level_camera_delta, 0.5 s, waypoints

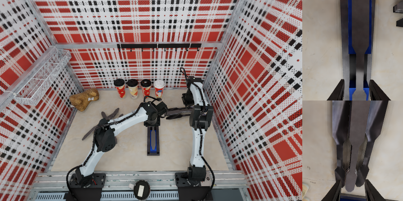R 262 780 605, -2 100 2, 21 2 -98, 37. L 3 778 447, 2 96 29, 100 -1 -2, 38. Camera 883, 0 76 64, 100 1 0

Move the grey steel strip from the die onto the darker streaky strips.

R387468424498425498501 L345475515499534492490
